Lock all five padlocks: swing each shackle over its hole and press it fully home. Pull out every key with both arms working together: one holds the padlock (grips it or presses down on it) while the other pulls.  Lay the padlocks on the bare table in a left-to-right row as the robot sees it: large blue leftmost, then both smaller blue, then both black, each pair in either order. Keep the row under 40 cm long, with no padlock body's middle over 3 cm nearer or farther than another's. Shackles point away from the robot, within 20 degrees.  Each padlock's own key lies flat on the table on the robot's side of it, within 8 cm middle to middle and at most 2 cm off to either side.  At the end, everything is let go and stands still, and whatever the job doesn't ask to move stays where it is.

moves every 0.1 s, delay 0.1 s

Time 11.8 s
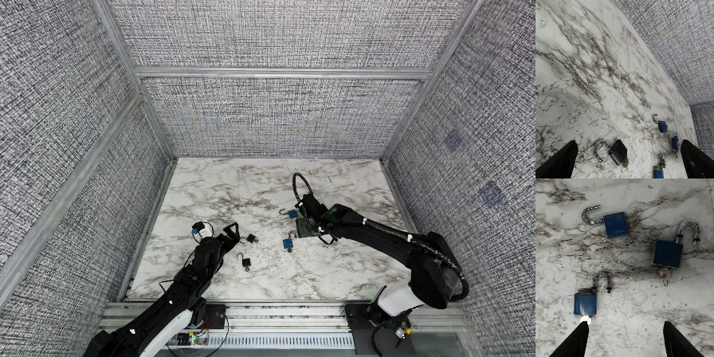C551 R538698348491591539598502517065 L465697346524541588563425519084

R481492492501506497500 L504504497493504482464
R484493493501505496500 L507502497493505480484
R486493493501505496500 L509501496493506477491
R488498495502505496500 L508501496494506477500
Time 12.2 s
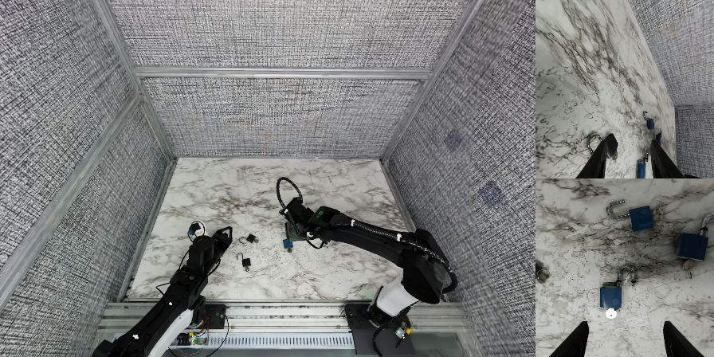C551 R529696344491592539599503516065 L464698346531542585548415524038

R490504495502504496500 L509499497496506479500
R498514499502504496500 L511495498499506485500
R501519504502504496500 L510491500501505491500
R503517505502503497500 L507490501503504495500
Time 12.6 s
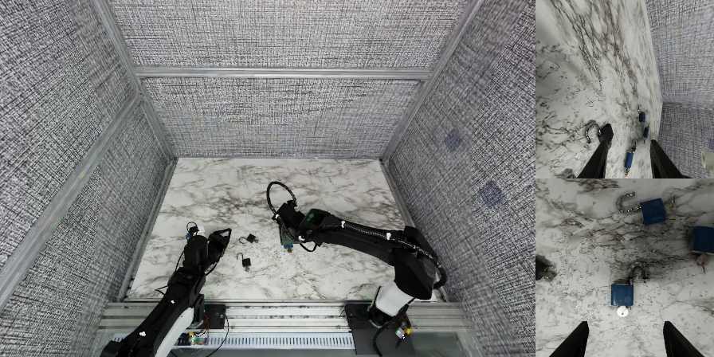C551 R524699342493592539599502514065 L465700345540542581533411530038

R504519504502502497500 L505491501503502497500
R504517503503502497500 L503491502503501498500
R504516504503502497500 L502492502503501498500
R504514504502502497500 L501493503503501498500
